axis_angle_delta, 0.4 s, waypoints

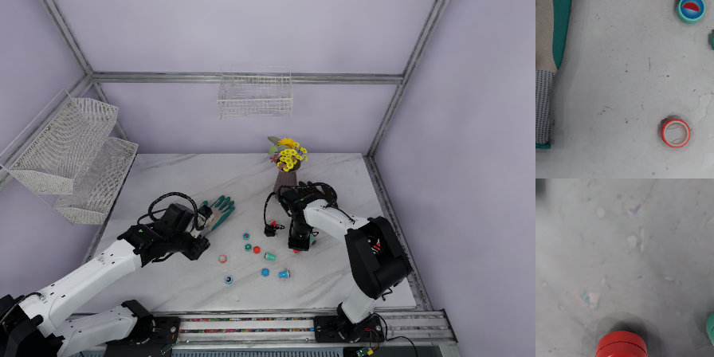R 246 -167 48, 0 1 -100, 99 -17 0, 16. L 224 149 126, 41 -29 -87, -58 -81 0, 50. Camera -128 -52 866, 64 -1 -77, -1 -100 1

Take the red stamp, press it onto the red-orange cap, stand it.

right position: 0.2 0.1 -1.6; rotation: -0.86 0.34 0.37 0.4; gripper: 0.0
left position: 0.0 0.0 0.0; rotation: -0.25 -0.84 -0.49 0.1; gripper: 5.0
